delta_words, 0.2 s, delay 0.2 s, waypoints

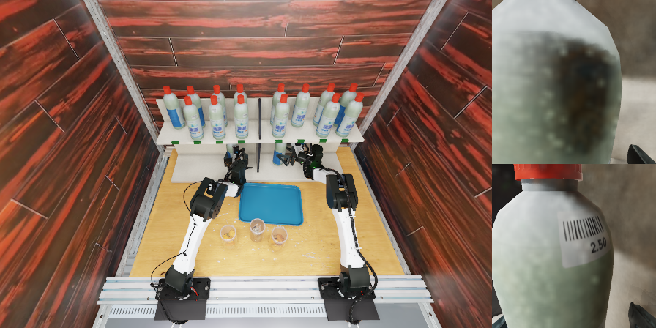R 184 791 733, -89 0 45, 45 0 89, 81. L -69 801 727, -18 1 98, 98 2 18, 81. Camera 902, -1 78 63, 100 1 0

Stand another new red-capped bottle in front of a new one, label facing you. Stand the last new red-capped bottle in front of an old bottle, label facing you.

R right 2 down 7 near 7 tipnear 1 ccw 11 open 1 L down 2 near 4 ccw 8 open 1
